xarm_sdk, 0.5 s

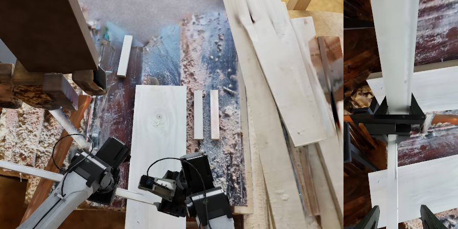R 221 -66 201, 14 61 -78, 98 -21 1, 59. L 235 90 136, -3 3 -100, 98 -20 -4, 21. Camera 91 -101 1076, 38 1 -92, 3 -100 0
right.set_servo_cartesian([220.8, -66.5, 200.9, 179.2, -38.4, 78.3])
right.set_gripper_position(542)
left.set_servo_cartesian([234.9, 89.6, 135.6, -178.0, -1.1, 78.5])
left.set_gripper_position(193)

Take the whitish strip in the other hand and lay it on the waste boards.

right.set_servo_cartesian([219.1, -35.0, 168.5, 180.5, -39.3, 79.9])
right.set_gripper_position(536)
left.set_servo_cartesian([239.3, 81.7, 146.3, -179.2, -0.9, 80.1])
left.set_gripper_position(3)
